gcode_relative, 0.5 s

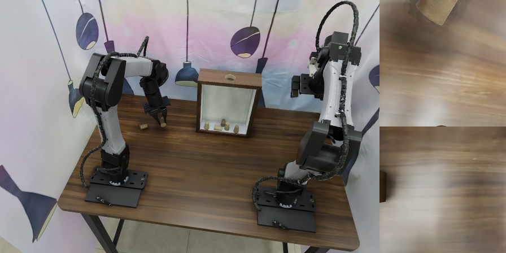R 236 -319 273, 45 1 -89, 2 -100 -1, 91. L 236 177 76, -16 -24 -96, 44 -89 15, 19. Camera -491 -33 860, 67 9 -73, 14 -99 0

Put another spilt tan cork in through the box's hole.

T1 G91 G1 X0.0 Y0.0 Z0.0 A0.0 B0.0 C0.0 S91.9
T2 G91 G1 X-15.0 Y-33.1 Z137.2 A1.5 B-31.9 C-26.9 S0.0
